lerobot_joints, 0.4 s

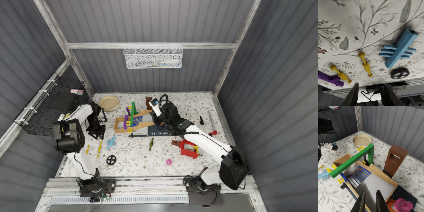R joints 37 80 62 -6 -5 -3, 340 -15 259, 64 64 -42, 70 -71 -1, 16. L joints 8 111 83 -84 -2 17, 268 347 80, -37 -2 -93, -16 -98 9, 36. Camera -119 -55 894, 63 0 -78, -1 -100 -1
{"right_j1.pos": 37.0, "right_j2.pos": 79.8, "right_j3.pos": 61.7, "right_j4.pos": -5.9, "right_j5.pos": -5.3, "right_j6.pos": -2.9, "right_grip.pos": 17, "left_j1.pos": 7.9, "left_j2.pos": 111.3, "left_j3.pos": 83.3, "left_j4.pos": -83.9, "left_j5.pos": -1.6, "left_j6.pos": 17.3, "left_grip.pos": 40}

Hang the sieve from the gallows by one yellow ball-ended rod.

{"right_j1.pos": 37.0, "right_j2.pos": 79.8, "right_j3.pos": 61.7, "right_j4.pos": -5.9, "right_j5.pos": -5.3, "right_j6.pos": -2.9, "right_grip.pos": 17, "left_j1.pos": 9.3, "left_j2.pos": 115.8, "left_j3.pos": 82.8, "left_j4.pos": -85.6, "left_j5.pos": -3.5, "left_j6.pos": 9.6, "left_grip.pos": 41}
